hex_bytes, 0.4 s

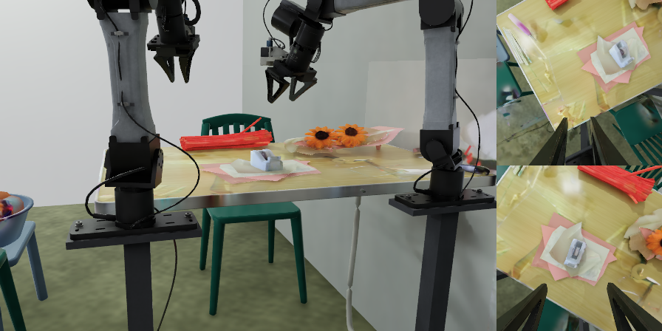R 88 66 1108, -33 88 34, 69 -2 72, 84. L -156 18 1006, 7 92 38, 98 0 -19, 32. Camera 262, 0 22 98, 100 -1 0

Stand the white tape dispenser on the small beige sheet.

7E67FA8228017EE81A139800800800800800800A65
